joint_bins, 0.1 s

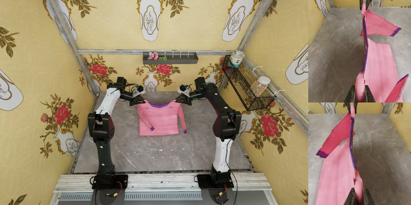R joints 7 122 117 -65 -60 -70, 447 -110 221, 7 88 -48, 100 -6 3, 11. L joints -6 121 117 -68 57 71, 440 120 225, 9 -84 -53, -100 -8 -3, 12. Camera -122 50 877, 64 0 -77, -1 -100 0

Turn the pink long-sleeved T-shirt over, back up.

128 127 127 129 128 129 0 128 128 127 129 128 128 0
